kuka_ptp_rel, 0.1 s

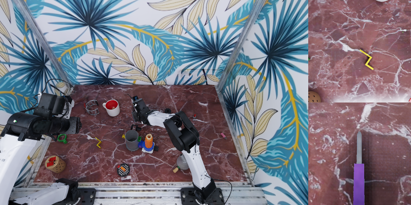R joints 37 130 87 -2 9 7, 476 27 35, 64 31 -71, 45 -90 1, 27. L joints -13 62 82 -79 -7 -12, 232 271 289, 49 0 -87, 1 -100 0, 51. Camera -109 -65 883, 62 -1 -78, 0 -100 1

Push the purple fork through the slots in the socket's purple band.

R: PTP_REL {A1 -0.02, A2 0.62, A3 0.57, A4 0.03, A5 -0.02, A6 -0.02}
R: GRIP(26.7)
L: GRIP(52.0)
